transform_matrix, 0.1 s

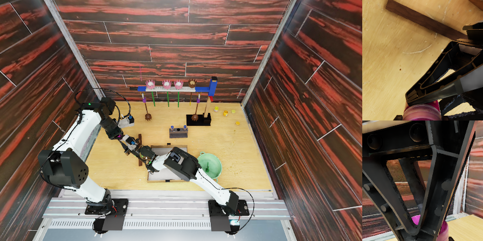R 317 275 157, 52 80 29, 82 -56 8, 31. L 318 278 182, 11 -10 -99, -83 -56 -4, 31. Camera -112 -47 859, 63 -2 -78, 0 -100 2
right matrix: -0.223 0.824 0.521 0.317 -0.194 -0.561 0.805 0.275 0.955 0.079 0.285 0.157; gripper: 0.031
left matrix: 0.547 -0.830 0.114 0.318 -0.824 -0.557 -0.103 0.278 0.149 -0.038 -0.988 0.182; gripper: 0.031

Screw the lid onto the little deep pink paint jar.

right matrix: -0.223 0.823 0.522 0.318 -0.168 -0.560 0.811 0.275 0.960 0.093 0.263 0.145; gripper: 0.000
left matrix: 0.562 -0.819 0.117 0.319 -0.814 -0.573 -0.098 0.279 0.147 -0.040 -0.988 0.182; gripper: 0.000
